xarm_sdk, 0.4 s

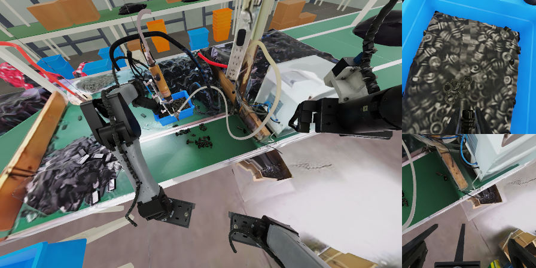R 270 -224 302, 46 -1 -89, 1 -100 2, 93. L 490 338 62, 45 -44 -78, -67 -74 2, 17. Camera 56 1 550, 50 17 -85, 19 -98 -8
right.set_servo_cartesian([269.6, -224.1, 302.1, 178.6, -27.5, 1.4])
right.set_gripper_position(850)
left.set_servo_cartesian([490.2, 337.9, 62.4, 178.2, -39.0, -41.1])
left.set_gripper_position(159)

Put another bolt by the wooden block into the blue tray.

right.set_servo_cartesian([269.5, -224.1, 302.1, 178.6, -27.6, 1.4])
left.set_servo_cartesian([481.3, 346.0, 119.8, 183.4, -40.9, -41.6])
left.set_gripper_position(397)
